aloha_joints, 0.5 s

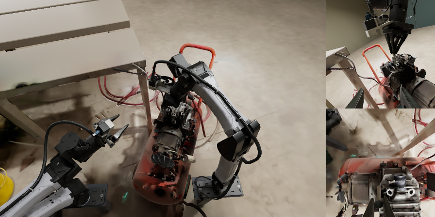R joints 29 100 113 -82 -18 -34, 305 -81 731, 16 45 -88, 92 -39 -3, 11. L joints -42 36 29 8 8 20, 206 93 762, 65 -76 2, -71 -61 -34, 46. Camera -150 -43 1363, 56 -4 -83, -6 -100 0
[-0.741, 0.632, 0.499, 0.146, 0.132, 0.343, 0.50, 0.511, 1.750, 1.979, -1.423, -0.310, -0.591, 0.12]

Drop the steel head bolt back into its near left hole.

[-0.737, 0.635, 0.489, 0.143, 0.142, 0.339, 0.50, 0.506, 1.755, 1.966, -1.435, -0.191, -0.661, 0.00]
